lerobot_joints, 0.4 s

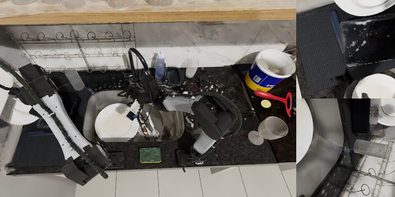R joints 41 93 47 14 -31 -105, 265 121 143, 20 87 -46, 16 43 89, 84. L joints 36 64 79 -80 -20 -34, 146 408 282, 12 51 -85, 97 -25 -1, 29. Camera -163 16 872, 51 -2 -86, -4 -100 0
{"right_j1.pos": 41.4, "right_j2.pos": 93.2, "right_j3.pos": 46.7, "right_j4.pos": 14.0, "right_j5.pos": -31.0, "right_j6.pos": -104.6, "right_grip.pos": 90, "left_j1.pos": 36.1, "left_j2.pos": 63.9, "left_j3.pos": 79.3, "left_j4.pos": -80.1, "left_j5.pos": -19.8, "left_j6.pos": -34.2, "left_grip.pos": 32}

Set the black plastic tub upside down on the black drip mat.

{"right_j1.pos": 33.2, "right_j2.pos": 79.6, "right_j3.pos": 36.6, "right_j4.pos": 11.0, "right_j5.pos": -35.5, "right_j6.pos": -99.0, "right_grip.pos": 91, "left_j1.pos": 36.1, "left_j2.pos": 63.9, "left_j3.pos": 79.3, "left_j4.pos": -80.1, "left_j5.pos": -19.8, "left_j6.pos": -34.2, "left_grip.pos": 32}
